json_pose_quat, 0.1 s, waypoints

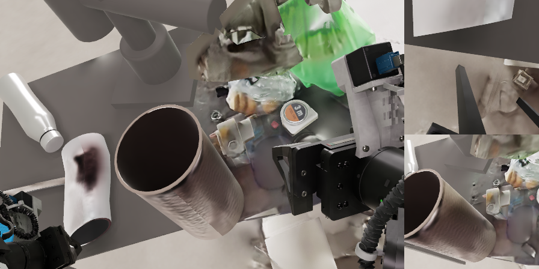R 224 -131 409, 57 63 -53, 46 -78 -43, 94. L 119 326 157, 28 6 -96, 50 -86 10, 48. Camera 19 -172 846, 42 34 -84, 16 -94 -30
{"right": {"position": [0.224, -0.131, 0.409], "rotation": [0.307, -0.864, -0.130, -0.377], "gripper": 0.094}, "left": {"position": [0.119, 0.326, 0.157], "rotation": [0.009, 0.953, 0.266, 0.146], "gripper": 0.048}}

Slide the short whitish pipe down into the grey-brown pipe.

{"right": {"position": [0.205, -0.118, 0.451], "rotation": [0.336, -0.816, -0.165, -0.440]}, "left": {"position": [0.123, 0.326, 0.117], "rotation": [0.059, 0.944, 0.227, 0.231], "gripper": 0.047}}
